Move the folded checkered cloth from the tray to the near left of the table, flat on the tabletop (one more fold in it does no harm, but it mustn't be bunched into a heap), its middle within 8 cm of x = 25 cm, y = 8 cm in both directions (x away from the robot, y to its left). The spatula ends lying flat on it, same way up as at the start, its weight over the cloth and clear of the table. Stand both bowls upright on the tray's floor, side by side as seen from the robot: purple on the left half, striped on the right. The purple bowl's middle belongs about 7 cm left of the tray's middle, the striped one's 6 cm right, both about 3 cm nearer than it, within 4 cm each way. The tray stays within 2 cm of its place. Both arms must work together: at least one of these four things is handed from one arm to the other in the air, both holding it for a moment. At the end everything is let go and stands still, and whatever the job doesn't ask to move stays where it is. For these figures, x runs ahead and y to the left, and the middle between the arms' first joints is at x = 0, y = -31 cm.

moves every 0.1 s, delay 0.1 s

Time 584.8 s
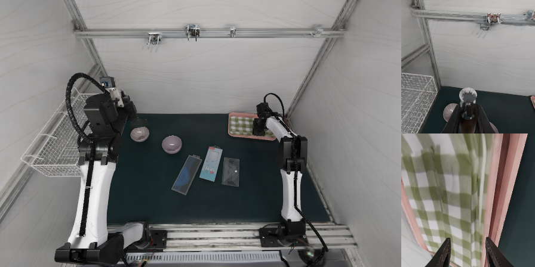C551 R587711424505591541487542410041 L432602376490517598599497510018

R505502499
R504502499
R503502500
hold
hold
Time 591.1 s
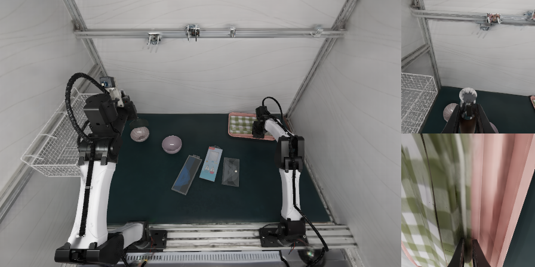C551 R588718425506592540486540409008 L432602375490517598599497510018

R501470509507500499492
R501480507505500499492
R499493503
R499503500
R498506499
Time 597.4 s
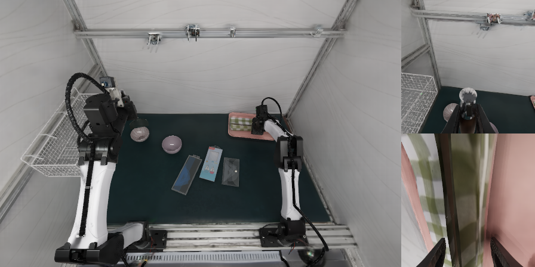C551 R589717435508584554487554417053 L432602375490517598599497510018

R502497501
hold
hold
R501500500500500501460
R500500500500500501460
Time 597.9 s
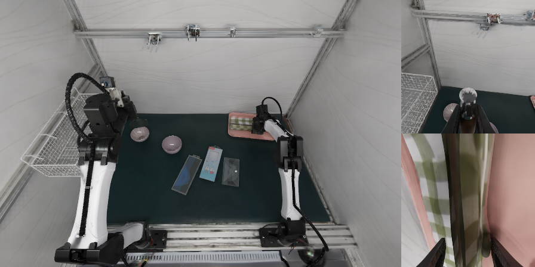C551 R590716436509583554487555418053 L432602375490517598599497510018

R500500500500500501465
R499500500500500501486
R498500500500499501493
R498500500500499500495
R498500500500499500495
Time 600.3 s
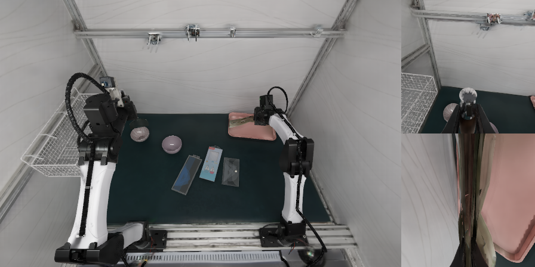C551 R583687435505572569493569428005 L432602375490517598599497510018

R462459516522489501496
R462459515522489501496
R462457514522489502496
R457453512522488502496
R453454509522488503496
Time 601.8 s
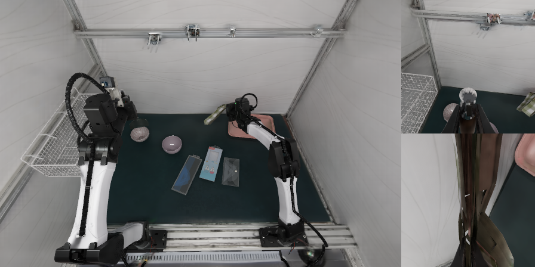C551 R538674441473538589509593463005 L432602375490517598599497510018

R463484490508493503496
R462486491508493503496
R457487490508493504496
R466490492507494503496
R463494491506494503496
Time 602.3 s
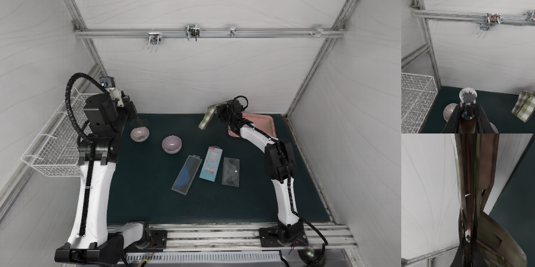C551 R525672438465532588510595470005 L432602375490517598599497510018

R462495491506494503496
R457495490507493503496
R465493493507494503496
R463489491507494504496
R463483490508494505496
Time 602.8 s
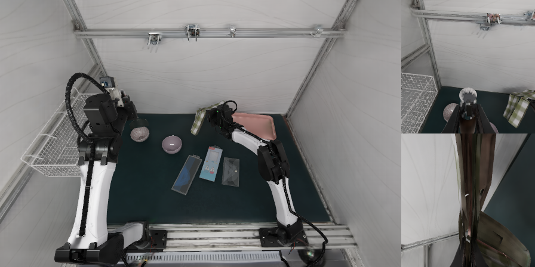C551 R509675432456530585512595473005 L432602375490517598599497510018

R458479487509493505496
R466480490508494505496
R464483487508494505496
R463485486507494505496
R458486483507493505496
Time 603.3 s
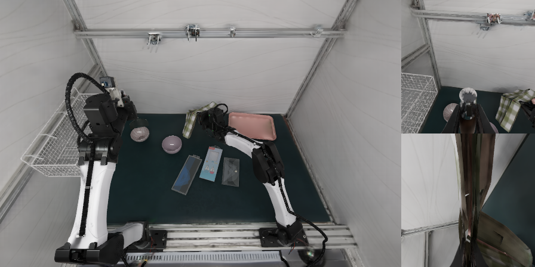C551 R495674427449525582512597478005 L432602375490517598599497510018

R466485487506494504496
R465484484506494504496
R466484483506494504496
R462484479507493505496
R469488483506494504496
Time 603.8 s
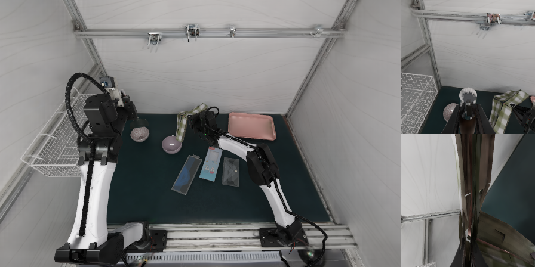C551 R482673421442522578512598482005 L432602375490517598599497510018

R466492479505494503496
R464496477503493503496
R461498473503493502496
R468499478502494502496
R468500476502494502496
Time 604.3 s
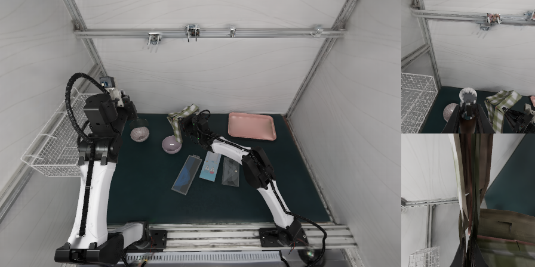C551 R469671413435517574510599487005 L432602375490517598599497510018

R468500476502494502496
R465499474502493502496
R471497478502494502496
R469497475502494502496
R468497474502494502496
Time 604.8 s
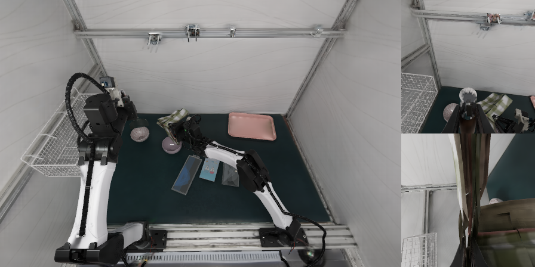C551 R458672404429516568511599489005 L432602375490517598599497510018

R463496471502493503496
R469497475501494502496
R469498473501494502496
R470499473501494502496
R467500471501493502496
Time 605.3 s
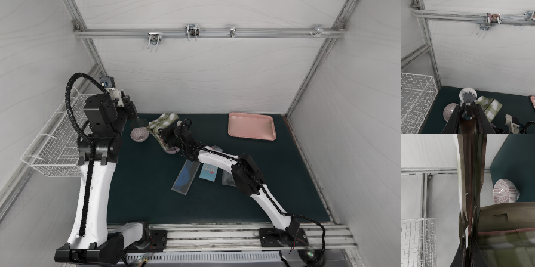C551 R446671394423513562510599491005 L432602375490517598599497510018

R474499476500495501496
R474497473501494501496
R475494471501494502496
R472493467501493503496
R477495473501494502496
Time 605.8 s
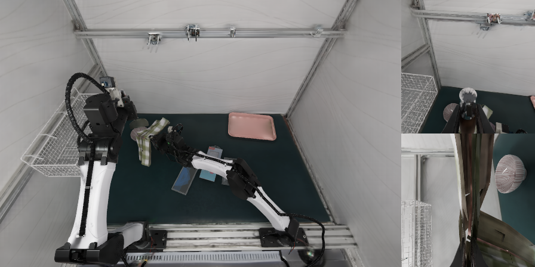C551 R435672384418513556511599492005 L432602375490517598599497510018

R477497469501494502496
R477498467501494502496
R476497463501493502496
R480496470501494502496
R479495467501494502496
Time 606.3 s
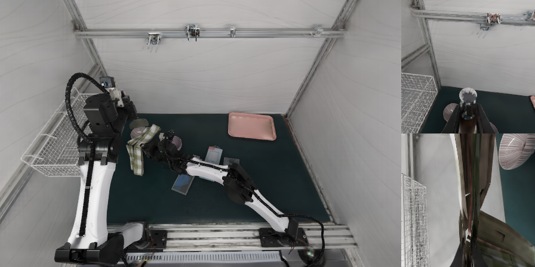C551 R427674373415513550511599493005 L432602375490517598599497510018

R479494467501494502496
R477495463501493502496
R482496469501495502496
R482507470500495501496
R482517473500495500496
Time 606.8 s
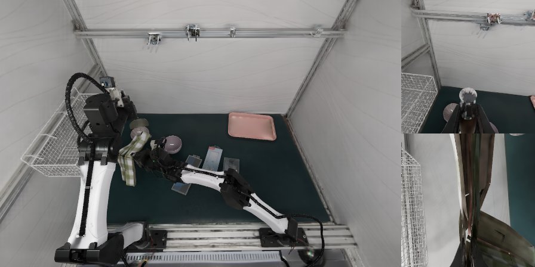C551 R418674359410513542511599494005 L432602375490517598599497510018

R482523475500495499496
R485531483499497499496
R489533489499498499496
R492529495500499499496
R495533498499499497496
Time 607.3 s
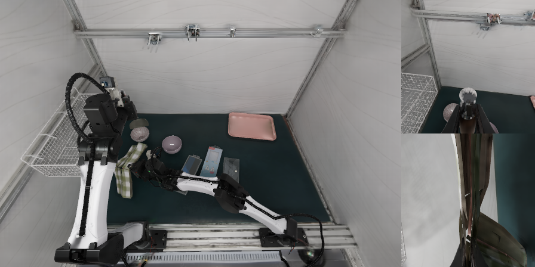C551 R414688352409519538517598492005 L432602375490517598599497510018

R497534498498499496496
R497520498
R509505493497499492496
R521493489494500486496
R528501487493500482496
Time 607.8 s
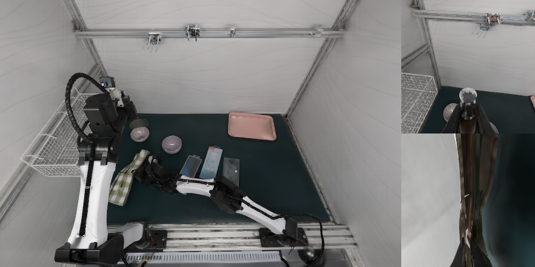C551 R414701352411527537524596489005 L432602375490517598599497510018

R528499486493500482496
R520492489495499489496
R517503490496499490496
R516510491496500491496
R515510492497500492496
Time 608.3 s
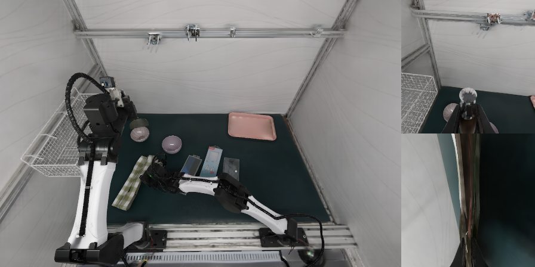C551 R423710348420551533547586480005 L432602375490517598599497510018

R511502493498500494496
R508496495499500497496
R506492495499500498496
R506493496
R506496495
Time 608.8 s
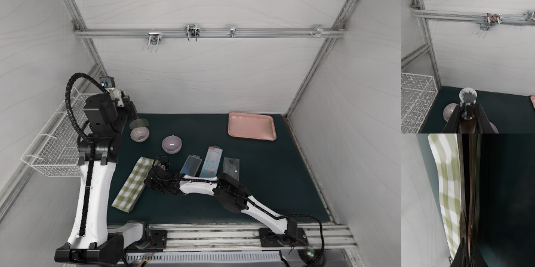C551 R427717346425558531553582478005 L432602375490517598599497510018

R507498495499500498496
R507498495
R508500495498500496496
R509503494498500496496
R509503494498500495496
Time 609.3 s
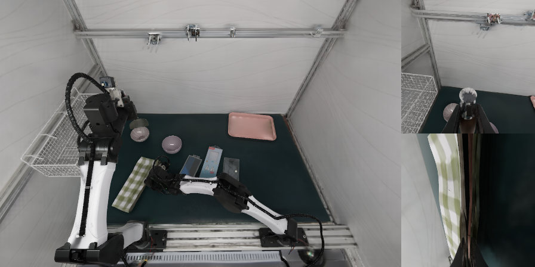C551 R427717346424557531553582478005 L432602375490517598599497510018

R509503494498500495496
R509503494498500495496
R509503494498500495496
R509503494498500495496
R508503495498500496496
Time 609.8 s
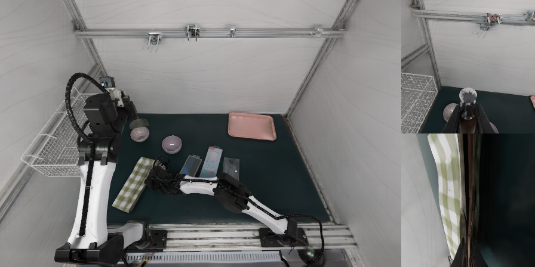C551 R427717346424558531553582478005 L432602375490517598599497510018

R506504496498500497496
R503504497
R501504498
R501503498
R500503498
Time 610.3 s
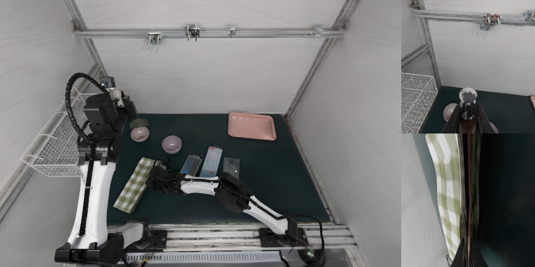C551 R429717345426560531555580477005 L432602375490517598599497510018

R500502498
R500502499
R500502499
R500502499
R500502499
R500502499
R500502499
hold
R500502499
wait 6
R500501499500500499522
R500501499500500499522
R500501500500500500516
R498497503
R498497503
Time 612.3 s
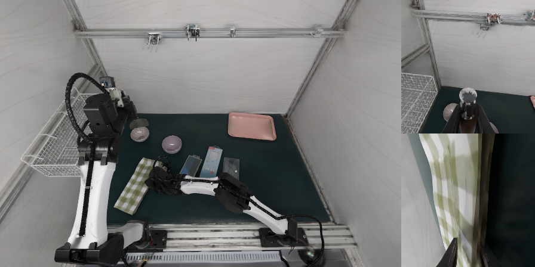C551 R430718344427562530557579476025 L432602375490517598599497510018

R498497503
R498497503
R498497503
R504484500 L500508499496501501490
R510470498 L500516498493502501490
R514464497 L499520497491502501490
R519453495 L498531496486503502490
R521443494503500505500 L498540496482505503490
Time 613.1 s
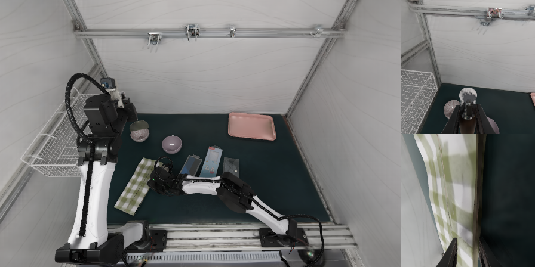C551 R434718342430565528560576474025 L432604375491521597599498510018

R518441496503500507500 L499541496481505503490
R516435497504500508500 L501542496480505503490
R515435497504500508500 L502542496480506503490
R519437495504500506500 L501541494480506503490
R514448498503500506500 L500529494486505502490
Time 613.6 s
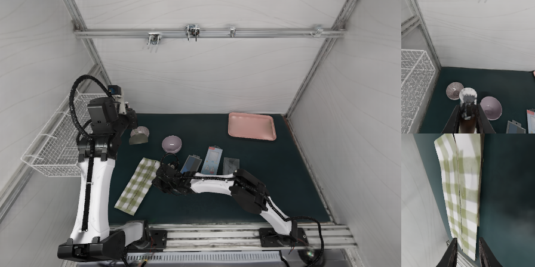C551 R443705338430565528560576474025 L431618374494541591600502506018

R518452496503500506500 L500527494486505502490
R525457494503501506500 L500528494485505503490
R533458491503501505500 L499534494482505503490
R522457496504501506500 L500528495485504502490
R522462497504501508500 L500529493485504502490
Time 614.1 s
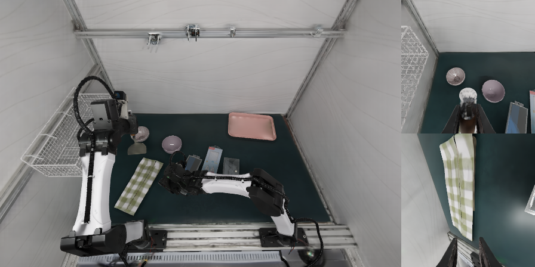C551 R454696334430566528561575474025 L430628373496556583600506501018

R527473495504501507500 L500529492484505502490
R537485492503501506500 L499532491482505502490
R522478497504501508500 L499526493486504502490
R519472499505501510500 L500528492485505502490
R520471498505500512500 L500529490484505502490
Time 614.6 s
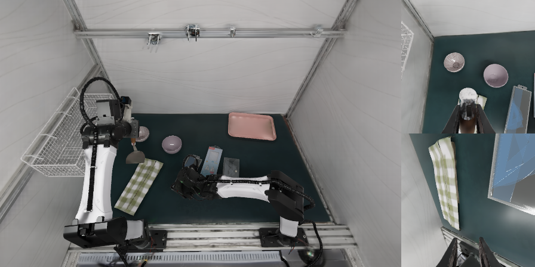C551 R468697328432568527563573473025 L430637372498569573600508496018

R531477495505500510500 L499534490481505502490
R521475499505500510500 L499528491484504501490
R519474501506501511500 L500528490484504501490
R522475500506501511500 L499527489484504501490
R532480497505501509500 L499530489482505502490
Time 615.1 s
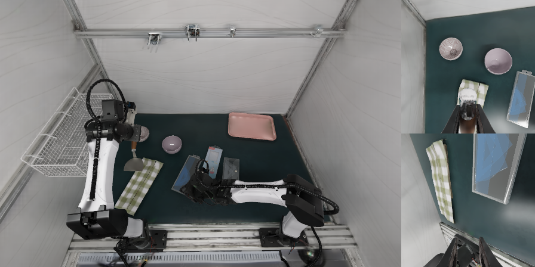C551 R480697323431567527562574473025 L429647371499579561599509490018

R522476501505501509500 L499526490484504501490
R521474501506500509500 L499528489483504502490
R524477498506500508500 L498528487482504502490
R534482495506499506500 L497531487481504502490
R526481498506499506500 L498527487483504502490
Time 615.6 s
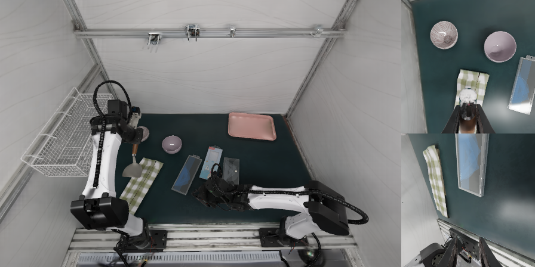C551 R494697319430566527560575473025 L429656370500588547598509484018

R527481498508498503500 L498529486482504502490
R531484496509497499500 L497530484481504503490
R539487493510496496500 L497534484478504503490
R528489497509497497500 L498527485482503502490
R529490499512496492500 L498532483479504502490
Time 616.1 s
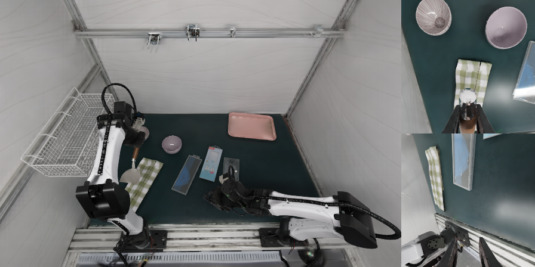C551 R506693314429565528562576480025 L428666370499595531597508479018

R532492500514495487500 L497537481476505503490
R527492501513496489500 L498532481478505503490
R525486502515495488500 L498538480475505503490
R523484502516493487500 L499539478474506503490
R517482503515494489500 L499533478477505502490
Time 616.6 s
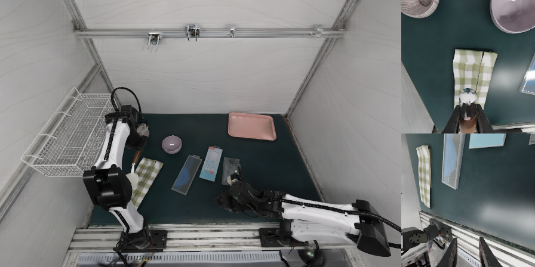C551 R517694311438573529574567491025 L427678369497599513596507474018

R516475504516494491500 L499538477476505502490
R516474504516494490500 L499540475475506503490
R515475504515494490500 L499539474475505503490
R517473504516494489500 L500546474476505502490
R521473504517494487500 L500547474479504502490
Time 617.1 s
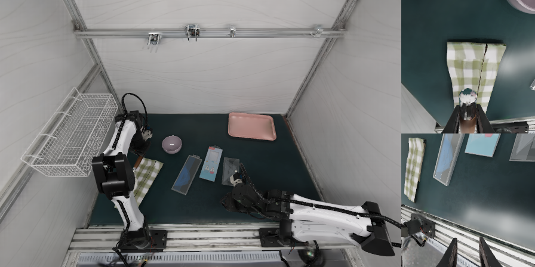C551 R523690309447578533584554506025 L426692368494600495595504468018

R518475504516495490500 L500538476483503501490
R522472504517494488500 L500537480487503501490
R525471504518493486500 L500537482489502501490
R529467504520492484500 L501538482490502501490
R532466506521492483500 L501537482490502500490
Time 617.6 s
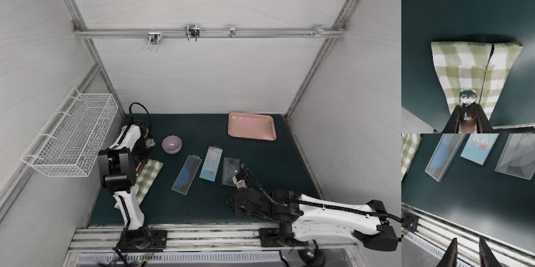C551 R530684307458582539591536523025 L426706366492599487594503467018

R538468510521492482500 L501530483491502500490
R541469515521492481500 L501524483491502500490
R541473527520493482500 L501518482491502500490
R538476535519493484500 L502515481490501500490
R531480536516494487500 L502515482490501500490
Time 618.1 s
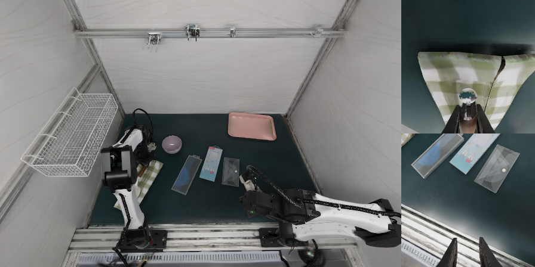C551 R543676309471582549592509538025 L425713366492599487594503466018

R521484539513494492500 L502513482491501500490
R513487542510494496500 L502512482491501499490
R507490547508495499500 L502511482491501499490
R498492533506493501500 L503510482491501499490
R493495533505491503500 L502510482491501499490
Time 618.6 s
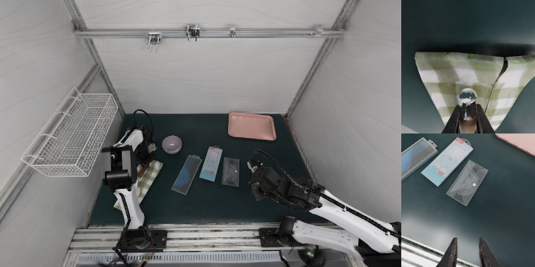C551 R554674324483581556593495536025 L425714366491599485594503466018

R492496537505492504500 L502509485492501499490
R497497547505495505500 L502507488494501499490
R493494535506494505500 L502503492496501499490
R492494536506493505500 L502500496
R494493540507494505500 L501498499
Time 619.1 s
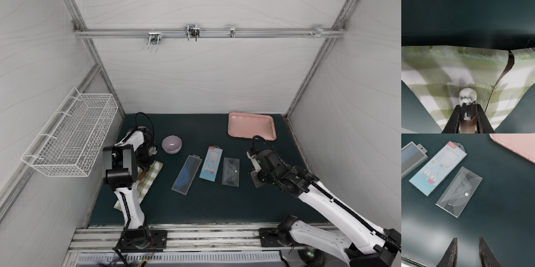C551 R556677337481582554592496538025 L425717362491597479594501465018

R498495550506496505500 L501498499
R496491540507496504500 L501498499
R494486541509495505500 L501498499
R495481546510496506500 L501498499
R499482555510498506500
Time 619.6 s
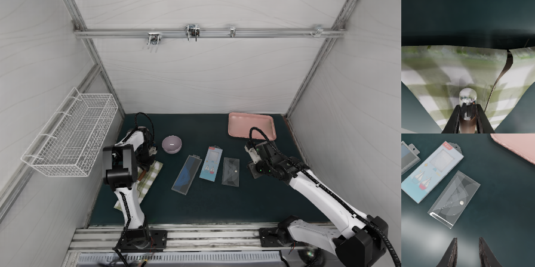C551 R558682348480584551592497540025 L425717362491597479593501464018

R498482545510498505500
R497483544510497505500
R497481545510497505500
R500482551510498505500
R499483543510498504500
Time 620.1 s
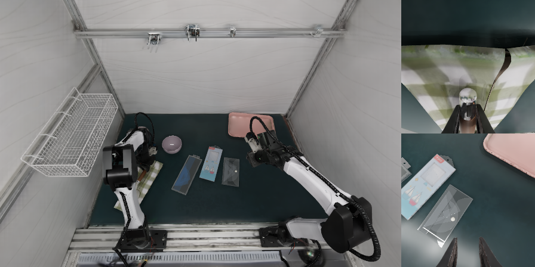C551 R560684362479584551592500539025 L425717362491597478593500464018

R499483537510497503500
R498481534510498503500
R499481534509498503500
R500482531509499503500
R500483527509499503500
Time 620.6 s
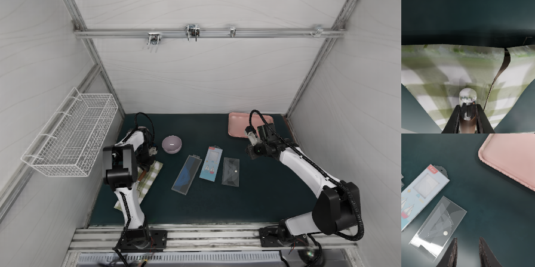C551 R561685372477583551592500540025 L426717362492597478593500464018

R500482522509499503500
R499482522509499503500
R500482523508499502500
R500482524508499502500
R500483524508499502500
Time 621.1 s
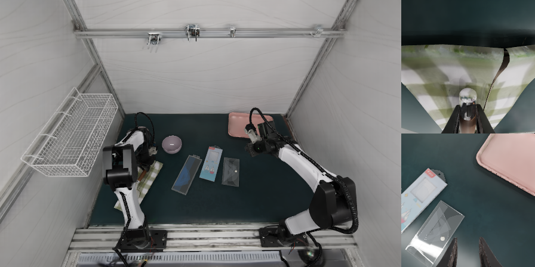C551 R561686375477583551592501540025 L426717362492597478593500464018

R500483520508499502500
R500483517508499502500
R499482515508499502500
R499481515508499502500
R499481515508500502500
R499482515508500502500
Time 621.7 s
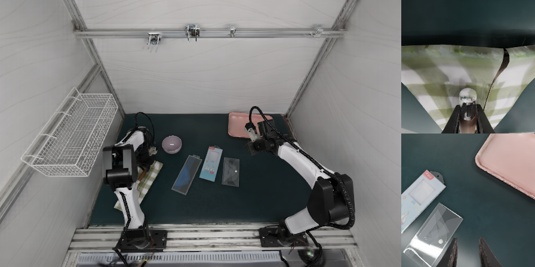C551 R562686377476583551591501540025 L426717362492597478593500464018

R500485513507500502500
R500491508505500501500
R500495504
R499497501
hold
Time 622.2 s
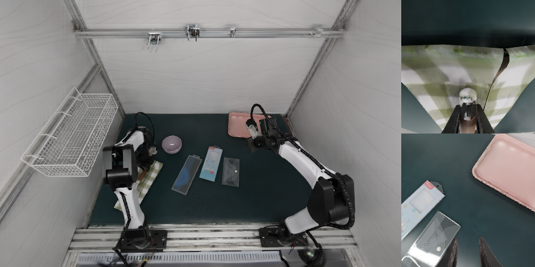C551 R562682381475579557591500540025 L426717362492597478593500464018

hold
hold
L500500500500500500522
L500500500500500500522
L500500500500500500519
hold
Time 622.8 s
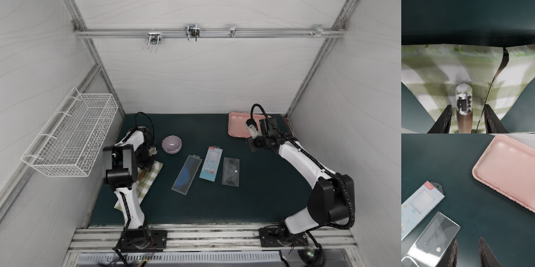C551 R562682381475578557591500540025 L426717362492597478593500464038

hold
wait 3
L500491501
L501481502
L501466508502500500500
L501455513504499500500
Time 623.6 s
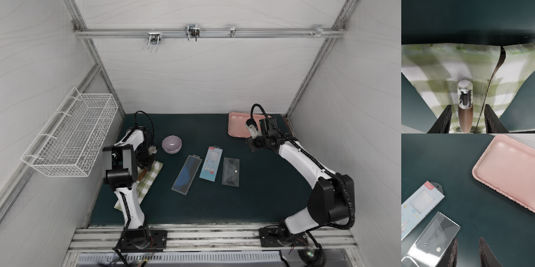C551 R562682381475578557591500540025 L426714363492597479593500464038

L499459523508499500500
L497468529511499499500
L496480530512498498500
L495488535514498498500
L494492541516499497500
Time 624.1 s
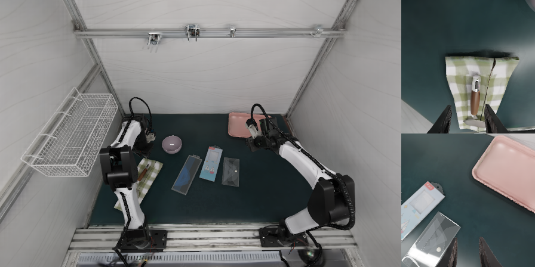C551 R562681381475578557591500540025 L425700374492599493593505465038

L492495546517498497500
L491499551519498497500
L491503553519499497500
L492504552518499497500
L491505556520499498500
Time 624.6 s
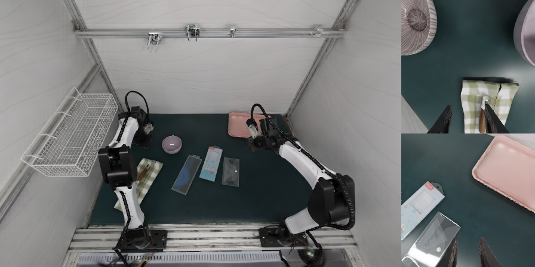C551 R562681381475578557591500540025 L424696389494599513594509468038

L490506556520499498500
L490507553520499498500
L491506542516499498500
L492507538514500498500
L493508534512500499500
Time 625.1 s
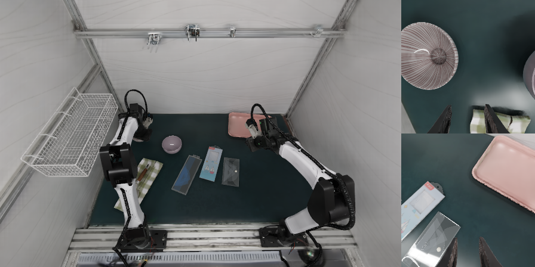C551 R562681381475578557591500540025 L422697403496595530595513471038

L493511532511500499500
L493511529510499499500
L493509526510499499500
L494508521508499499500
L494510519507499499500
